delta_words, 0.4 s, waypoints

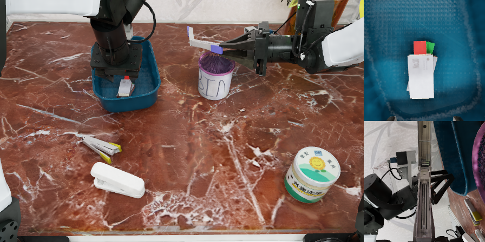R 103 409 557, -98 13 16, 9 97 -24, 17. L -130 491 550, 0 96 27, 100 1 -5, 47. Camera 571, 2 76 65, 100 -2 0

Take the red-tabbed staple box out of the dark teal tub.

R left 2 away 1 tipaway 47 ccw 6 tipright 13 close 17 L left 2 down 3 near 3 tipnear 2 ccw 2 open 1
